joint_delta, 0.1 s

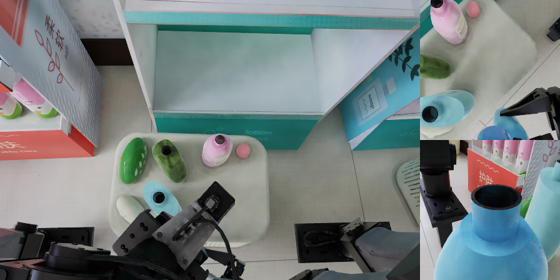R joints 120 94 19 57 60 12, -31 17 110, 52 84 -18, 86 -51 9, 59. L joints -101 82 87 -77 -24 -52, 15 18 248, 36 -35 -87, -71 -70 -1, 28. Camera 5 9 703, 31 -6 -95, -2 -100 5

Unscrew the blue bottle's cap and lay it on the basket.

R504485498492505521459 L588581539529522500472
